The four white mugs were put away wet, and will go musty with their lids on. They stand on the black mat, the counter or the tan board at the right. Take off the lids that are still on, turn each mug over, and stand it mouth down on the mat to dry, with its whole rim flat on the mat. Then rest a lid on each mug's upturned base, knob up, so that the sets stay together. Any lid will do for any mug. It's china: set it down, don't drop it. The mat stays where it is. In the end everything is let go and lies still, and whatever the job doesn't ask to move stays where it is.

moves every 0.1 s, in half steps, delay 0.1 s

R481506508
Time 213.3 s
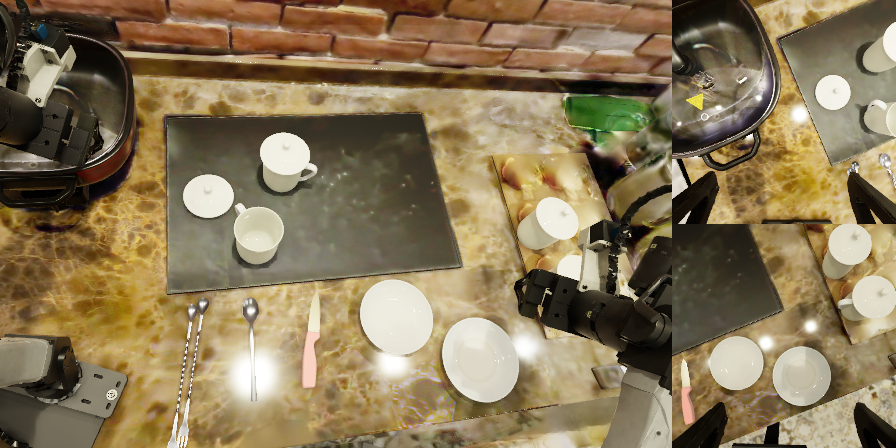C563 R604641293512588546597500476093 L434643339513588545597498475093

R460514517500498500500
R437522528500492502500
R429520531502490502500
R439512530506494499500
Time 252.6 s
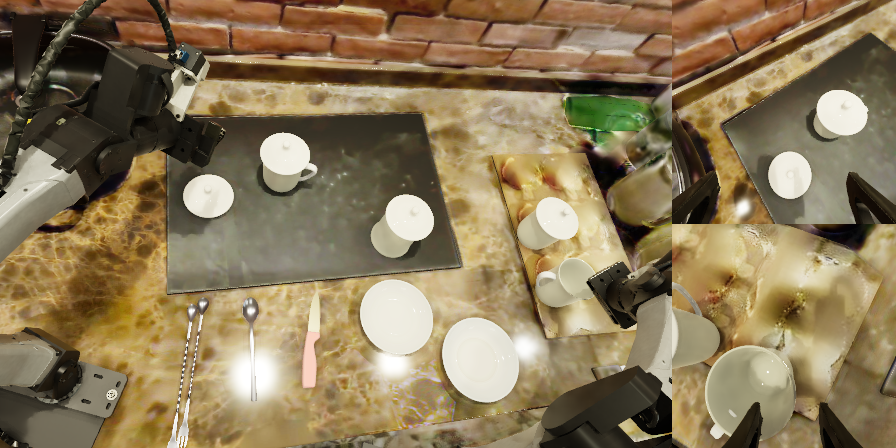C563 R665685309535588532553510416043 L473654359533566568590500456092

R517530510
R515516510505500495500
R515510510505500495500
R513508510505502495500
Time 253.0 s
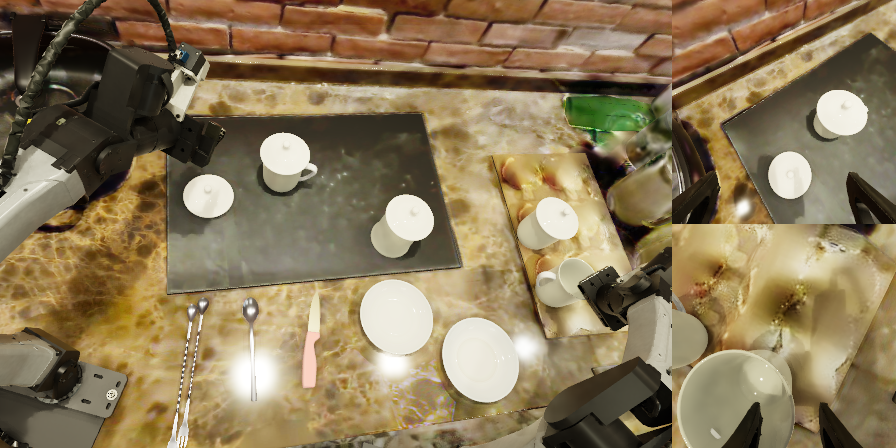C563 R666691310534588532553509416043 L473654359533566568590500456092

R513512510
R511516509
R509510507
R509508507
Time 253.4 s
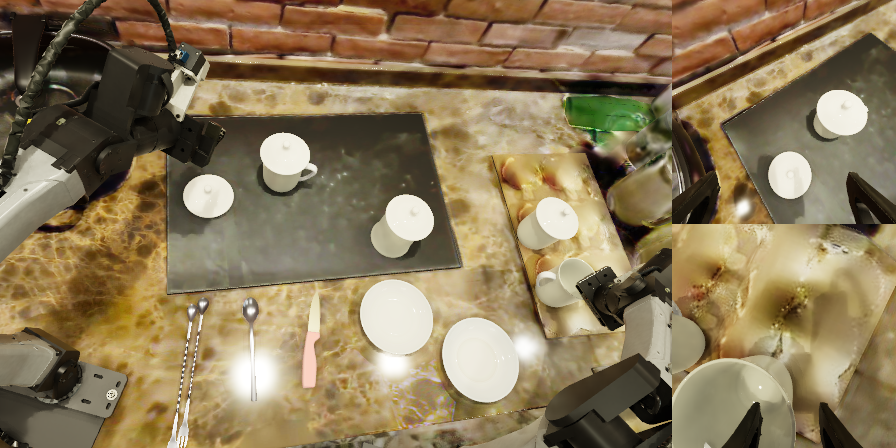C563 R667693311535588532553510416043 L473654359533566568590500456092

R509506507
R507504507
R507502505
R505500505
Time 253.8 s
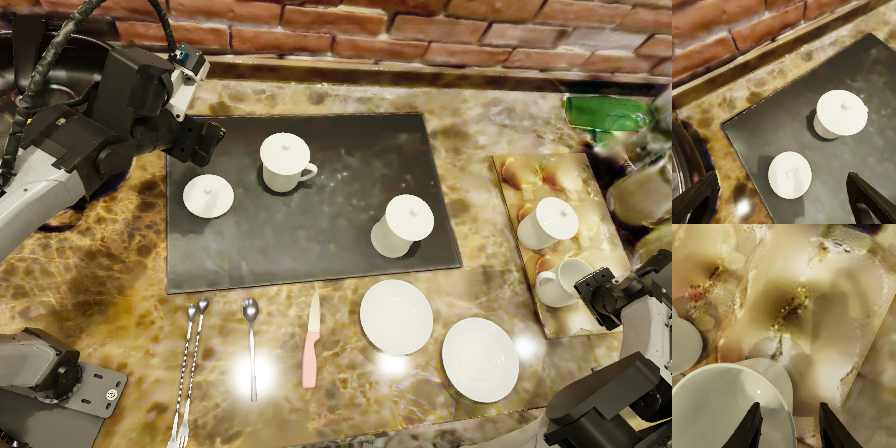C563 R667695311535588533553510416043 L473654359533566568590500456092

R507498505
R504498503
R504498503
R504498503
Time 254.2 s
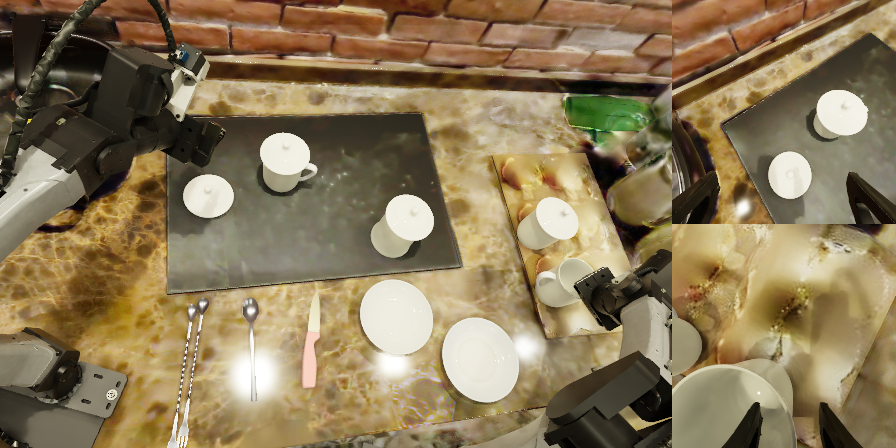C563 R667695311536588533553510416043 L473654359533566568590500456092

R502498502
hold
hold
hold
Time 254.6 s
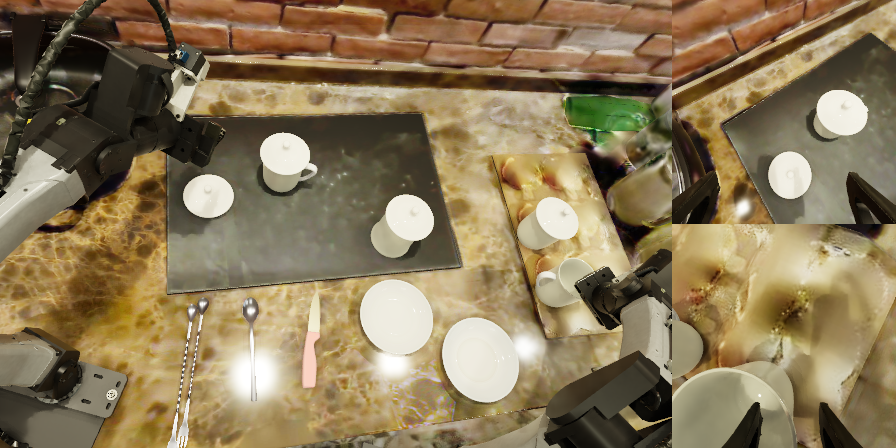C563 R668694311536587533553510416043 L473654359533566568590500456092

R500500500500500500460
R500500500500498500460
R500500500500498500479
R500500500500500500492
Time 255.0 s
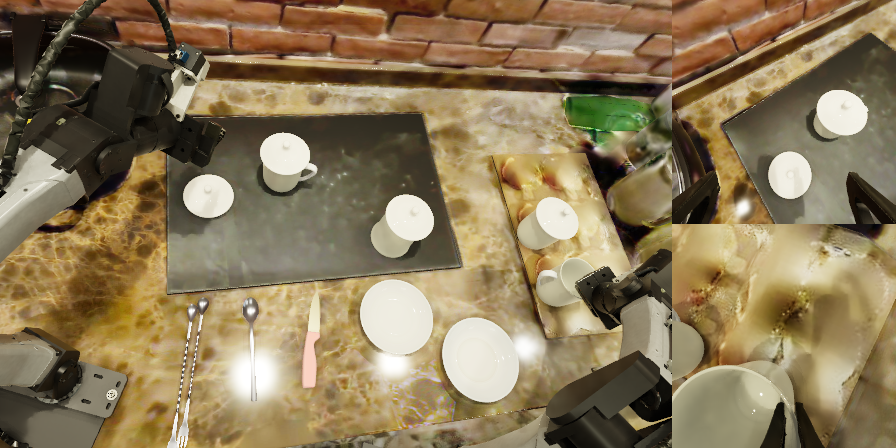C563 R668694312536587534553511416010 L473654359533566568590500456092

R500500500500500500492
R500500500500500500492
R498476500 L505496489497500492500
R498450502 L511492476492500483500
R478428505500498502492 L514490470489500473500
R463408511504498501492 L514486466486500468500
